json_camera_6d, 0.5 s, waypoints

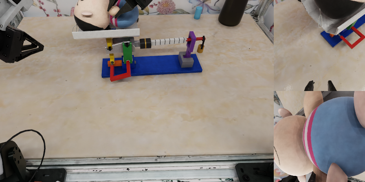R -55 -206 475, -59 35 73, 71 66 25, 20. L -248 -111 456, 41 -7 91, 84 42 -34, 21. Camera 481, -1 -63 -77
{"right": {"position": [-0.055, -0.206, 0.475], "rotation": [0.393, -0.667, 0.633, 0.708, 0.659, 0.254], "gripper": 0.020}, "left": {"position": [-0.248, -0.111, 0.456], "rotation": [0.359, -0.904, -0.234, 0.838, 0.422, -0.345], "gripper": 0.021}}

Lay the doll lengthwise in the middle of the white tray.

{"right": {"position": [-0.054, -0.201, 0.480], "rotation": [0.380, -0.693, 0.613, 0.689, 0.654, 0.313], "gripper": 0.000}, "left": {"position": [-0.248, -0.111, 0.456], "rotation": [0.357, -0.902, -0.241, 0.836, 0.424, -0.347], "gripper": 0.022}}
